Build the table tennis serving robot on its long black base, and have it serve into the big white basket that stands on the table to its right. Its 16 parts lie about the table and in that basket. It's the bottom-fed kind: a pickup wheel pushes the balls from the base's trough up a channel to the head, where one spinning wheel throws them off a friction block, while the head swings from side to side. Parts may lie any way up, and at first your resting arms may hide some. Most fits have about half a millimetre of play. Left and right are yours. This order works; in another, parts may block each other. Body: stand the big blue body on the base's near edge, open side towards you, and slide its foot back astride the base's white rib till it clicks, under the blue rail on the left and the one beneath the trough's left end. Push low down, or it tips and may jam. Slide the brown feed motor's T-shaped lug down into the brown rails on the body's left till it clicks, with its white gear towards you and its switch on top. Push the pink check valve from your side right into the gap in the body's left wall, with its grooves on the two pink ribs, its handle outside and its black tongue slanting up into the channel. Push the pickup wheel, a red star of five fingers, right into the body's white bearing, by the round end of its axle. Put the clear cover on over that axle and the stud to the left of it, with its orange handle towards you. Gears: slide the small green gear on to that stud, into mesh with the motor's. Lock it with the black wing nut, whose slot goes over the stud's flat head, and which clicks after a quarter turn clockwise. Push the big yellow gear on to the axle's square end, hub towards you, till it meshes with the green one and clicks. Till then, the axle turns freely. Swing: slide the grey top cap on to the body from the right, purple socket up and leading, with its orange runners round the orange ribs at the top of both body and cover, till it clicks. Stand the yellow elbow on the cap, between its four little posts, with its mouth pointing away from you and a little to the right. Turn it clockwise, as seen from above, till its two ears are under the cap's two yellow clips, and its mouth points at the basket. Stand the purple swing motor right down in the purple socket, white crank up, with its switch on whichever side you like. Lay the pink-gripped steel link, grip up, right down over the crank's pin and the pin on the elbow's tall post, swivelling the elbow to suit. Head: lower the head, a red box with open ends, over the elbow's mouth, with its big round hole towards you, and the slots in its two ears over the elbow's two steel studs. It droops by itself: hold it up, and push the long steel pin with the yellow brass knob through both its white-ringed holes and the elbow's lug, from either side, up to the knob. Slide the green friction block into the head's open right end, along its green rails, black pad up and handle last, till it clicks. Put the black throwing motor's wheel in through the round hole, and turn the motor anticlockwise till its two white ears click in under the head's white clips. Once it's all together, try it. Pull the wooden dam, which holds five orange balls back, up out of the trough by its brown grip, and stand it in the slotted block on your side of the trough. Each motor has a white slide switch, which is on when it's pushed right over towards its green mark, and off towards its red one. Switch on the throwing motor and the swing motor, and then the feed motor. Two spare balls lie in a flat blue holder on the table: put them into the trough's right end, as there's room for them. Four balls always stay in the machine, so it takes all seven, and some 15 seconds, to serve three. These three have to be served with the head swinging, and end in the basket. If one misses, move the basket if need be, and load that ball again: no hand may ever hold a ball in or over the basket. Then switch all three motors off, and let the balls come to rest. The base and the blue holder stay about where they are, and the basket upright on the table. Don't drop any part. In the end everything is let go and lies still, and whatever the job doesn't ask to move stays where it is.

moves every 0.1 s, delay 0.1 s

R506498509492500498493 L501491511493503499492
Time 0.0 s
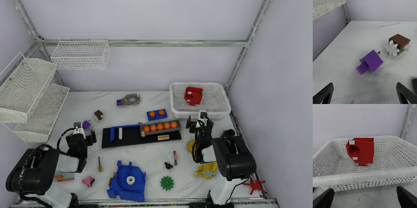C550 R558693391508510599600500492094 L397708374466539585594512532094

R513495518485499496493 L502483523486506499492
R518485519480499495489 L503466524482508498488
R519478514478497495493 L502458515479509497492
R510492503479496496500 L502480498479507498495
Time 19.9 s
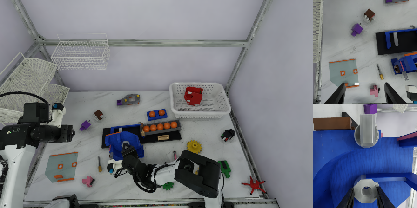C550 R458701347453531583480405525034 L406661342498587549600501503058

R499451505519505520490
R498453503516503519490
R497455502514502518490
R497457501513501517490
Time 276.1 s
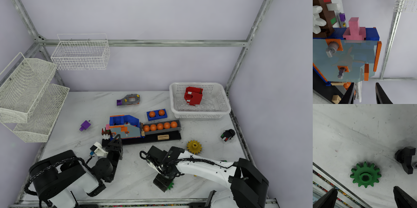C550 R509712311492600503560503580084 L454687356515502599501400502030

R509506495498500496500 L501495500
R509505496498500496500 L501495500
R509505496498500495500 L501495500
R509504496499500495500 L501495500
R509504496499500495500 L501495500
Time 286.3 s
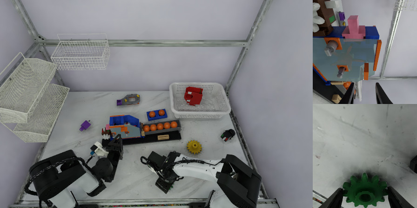C550 R511723310495600502560502580066 L454687356516501599501400501030

L499495500502499497500
L499495499502500497500
L499495500502499497500
L498495500502499497500
L498495500502499497500
L498495500502499497500
L498496500502500498500
L499496500
L499496499502500497500
L499495499502500497500
L499496499502500497500
L499495499502500497500
R499484501501499500490 L493485487501499502500
R497468503503498501490 L486475476501499506500
R487459512507495503490 L478481486499498514500
R477456522512492505490 L474512505490495528500
R480466520512492504490 L483547519482495537500
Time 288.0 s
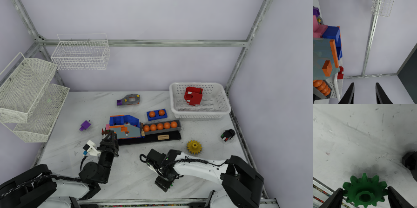C550 R509717312493600503558501581066 L449667351514483598489402484030

R478481523514489502490 L485558525477497542500
R475492526516488502490 L484550526478500541500
R475495525514490503490 L487543521480501534500
R467495530516490505490 L484542518478503533500
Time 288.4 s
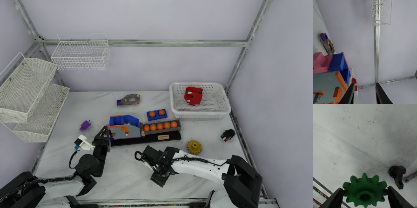C550 R503713317491599512550494587066 L439669358507490599514402489030

R461493534519489507490 L481547518476504535500
R463491531518490507490 L481546515476503531500
R461490532519490507490 L478546512475503530500
R460489533520490507490 L476548508473504529500
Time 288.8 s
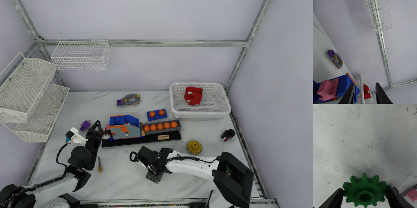C550 R496715323487596524540483590066 L430668364506496600537407494030

R460488532519491507490 L473547506473504527500
R459486532520491508490 L471545501472504525500
R458482532520492508490 L471548497470506524500
R457480532521492508490 L469548493470505523500
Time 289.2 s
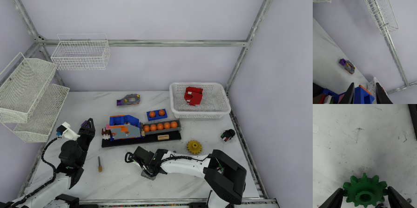C550 R488717329482592534531472591066 L417667366502503600555417502030

R452478534523491508490 L470546489467506523500
R449477535526491509490 L474544486464508522500
R457477530522493508490 L485544486467508516500
R455473530524494509490 L495544486465508515500
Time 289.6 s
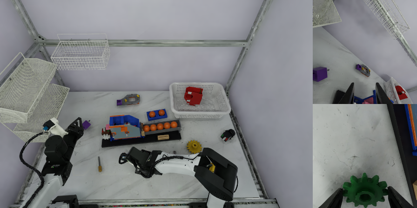C550 R478717335476585546522458588066 L404664365498513599572432511030

R452469532526494509490 L501547487462508514500
R458470527522496509490 L502544488465506510500
R456469527524496509490 L501540485465506511500
R455466528526497509490 L499542481462505512500
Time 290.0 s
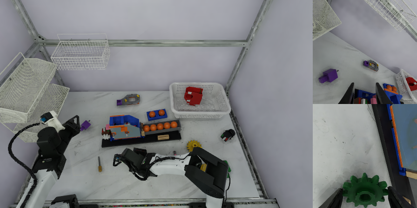C550 R469715340471577557516445582066 L405663366501527596582445514030

R449463529530497509490 L498538478460506515500
R448461528532497510490 L498533473459507516500
R450457526533499510490 L499535465458508516500
R453453524534501511490 L499538459457508516500
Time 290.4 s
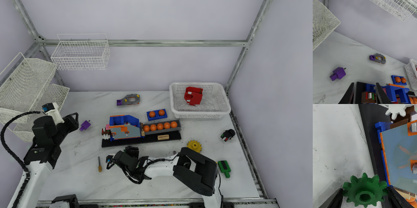C550 R459714345466564569510430570066 L405659367501540591590460517030

R456451521534504512490 L499538452456509515500
R460450517534506513490 L499537447456509515500
R466451512533509513490 L500534442456511515500
R472452508533511513490 L500532437456511515500
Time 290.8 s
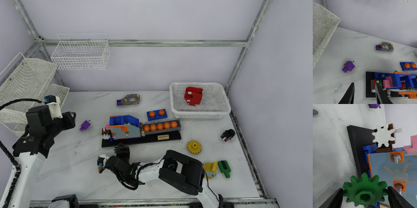C550 R448711348463543583509413549066 L405655363500557582597479514030

R480455503530514514490 L501531433456512513500
R488459500526516514490 L502531432457511511500
R494461499522516515490 L502533434460509509500
R498464507517514515490 L503536441465506505500
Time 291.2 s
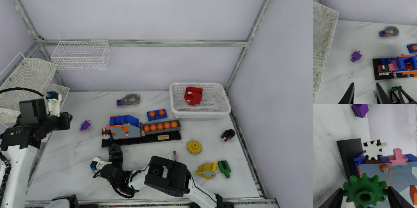C550 R441709347469518593512403522066 L405652355499572570600498504030

R501467513512512515490 L502538448470502502500
R502470515509510514490 L501536454473500500500
R500473514507509513490 L501532459476499499500
R501478514506508512490 L501530461477498499500
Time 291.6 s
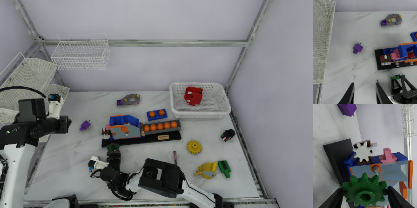C550 R440706350475508596517402513066 L405654352498577564600501501030

R501482513505507511490 L502529462478498499500
R501483513505506511490 L502528463479498499500
R500483512505506511490 L501527463479498499500
R500482509505505511490 L501527463479498498500
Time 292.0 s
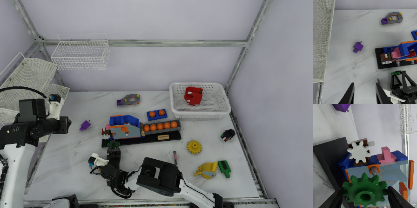C550 R441706353478506597518402510066 L405654351498577564600502501030

R500481506504504510490 L502527463479498498500
R500481503503503510490 L502527463479498498500
R499481503503503511490 L503527463479498498500
R499482503503503511490 L502527463479498498500
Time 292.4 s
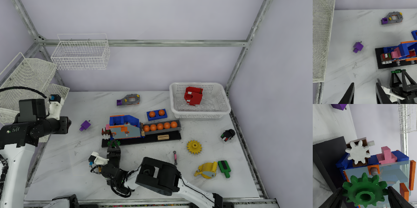C550 R441706354480504598518402508066 L405654351498577564600502501030

R499482503503503511490 L502527463479498498500
R499483503502503510490 L502527463479498498500
R499483503502502510490 L502527464479498498500
R499484503502502510490 L502527464479498498500
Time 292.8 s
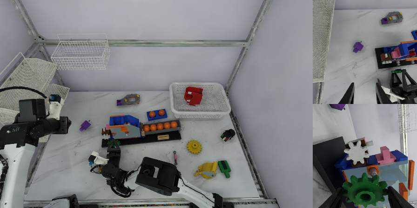C550 R441705354480504598519402508066 L405654351498577563600502501030

R499484503502502510490 L502526465480498498500
R499484503502502510490 L502526465481498498500
R499484503502502510490 L502525466481498498500
R499484503502502510490 L502525466481498498500
R499485502502502509490 L502525466481498498500
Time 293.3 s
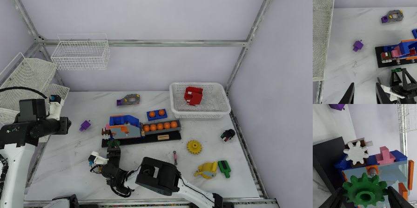C550 R441705354480503598520402507066 L405655351498578562600502501030

R500488502501502508490 L502525466481498498500
R500492501501501505490 L502525466481498498500
R500495500500501504490 L502524467482498498500
R500495500500501503490 L502521470483499498500
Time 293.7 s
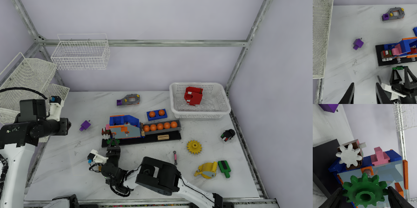C550 R441702354481501598525403506066 L404656349497580560600502501030

R500496500 L503519473485499498500
R500496500 L503517476487499498500
R499496500 L503517477487499498500
R499496500 L503517477487499498500
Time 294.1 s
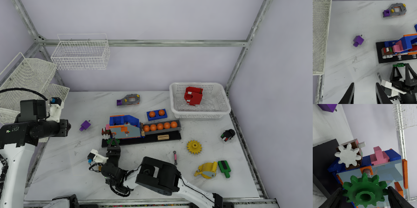C550 R441702355482501598526404506066 L404657348497581558600502502030

R499496500 L503517477487499498500
R499496500 L503517477487499498500
R499496500 L503517477487499498500
R499497500 L503517477487500498500
R499497500 L503515479488500498500
R500498500 L503514480489500498500
L503514481490500498500
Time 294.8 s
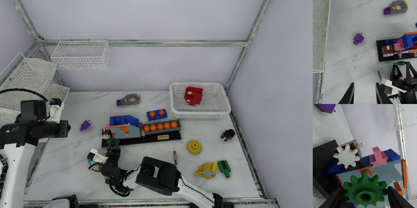C550 R441702355482501598527404506066 L404658347497583556600502502030

L503514481490500498500
L503514481490500498500
L504514481490500498500
L504514481490500498500
L503514481490500498500
L503514481490500498500
L503514481490500498500
L504514481490500498500
R500500500 L500500500500500500500
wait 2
L501505493496500499500
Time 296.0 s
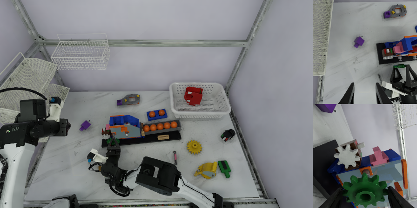C550 R441702355482501598527404506066 L404656349496580560600503502030

L501506493496500499500
L501502497498500500500
L501500500500500500500
hold
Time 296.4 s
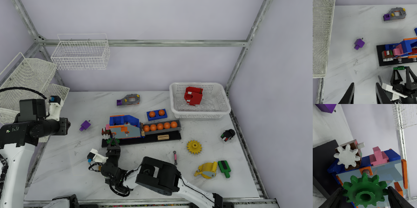C550 R441702355482501598527404506066 L404655350496579561600503503030

L501503497
L501505494497500499500
L501507493496500499500
L502507493496500499500
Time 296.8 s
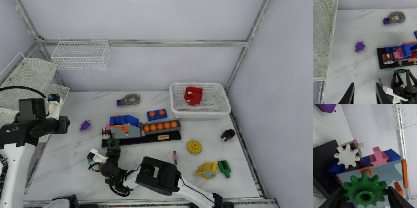C550 R441702355482501598527404506066 L403654351496577563600504503030

L502507492495500499500
L502508492495500499500
L502508492495500499500
L502508492495500499500
L502508492495500499500
L502508492495500499500
L502507492495500499500
L501507492496500499500
L501506494496500499500
L501505495
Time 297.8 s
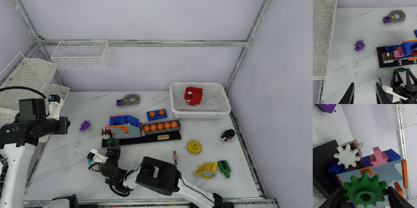C550 R441702355482501598527404506066 L404655351496578562600503503031

L501504495
L501504496
L501504496
L501503497
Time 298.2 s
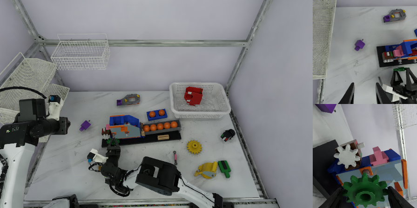C550 R441702355482501598527404506066 L404655350496579561600503503031

L501503497
L501503497
L501503497
L501502496
L501502497
L500502497
L500501498
L501501498
L501501498
L500502498
L500502498
L501502498
L501502498
L500502498
L500502498
L500502498
L501502498
L501501498
L500502498
L500501498
L501501498
L501501498
L501501498
hold
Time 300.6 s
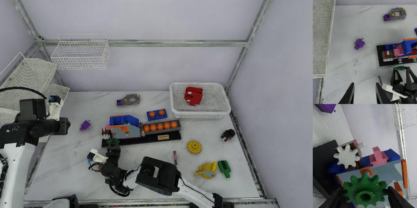C550 R441702355482501598527404506066 L404655350496580560600503503031

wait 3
L500497499
L500493499
L500489500
L500488499
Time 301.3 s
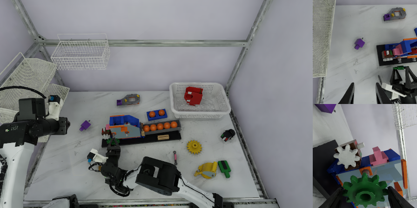C550 R441702355482501598527404506066 L404654350496580560600503503031

L500494499
L500498498
L501502498
L501502499
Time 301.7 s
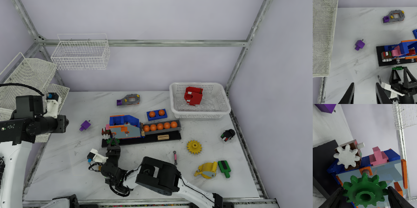C550 R441702355482501598527404506066 L404651349496579561600503503031

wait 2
R500499500 L501508495497500500500
R501499499 L502514490495500499500
L503518487494500499500
L503518487494500499500
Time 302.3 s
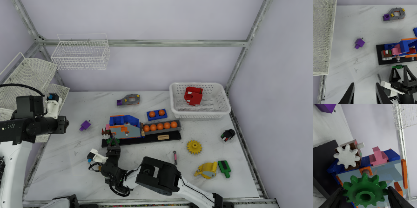C550 R441702355482501598527404506066 L404653348496581559600503503031

L503516487494500499500
L502513488495500499500
L502514488495500499500
R500498499 L502514488495500499500
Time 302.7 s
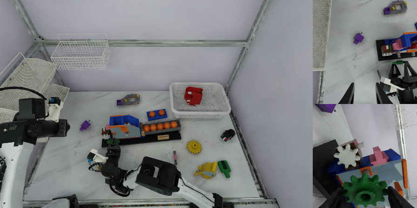C550 R441702355482501598527404506066 L404656345497584555600502503031

R500497499 L502514488495500499500
R500497499 L502514489496500499500
R500497500 L502513489496500499500
R500497500 L502511491497500499500
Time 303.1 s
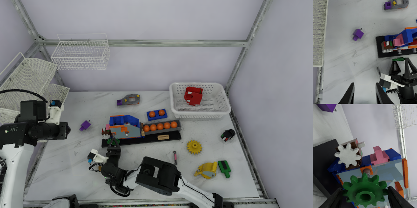C550 R441702355482501598527404506066 L405658344497585552600501503031

R500497500 L501508494
R500497499 L501507495
R500497499 L501507495
R500497500 L501507496
R500496500 L501507495
R500496500 L501507495
R499496500 L501507495
R500496500 L501506496
R500497500 L501506496
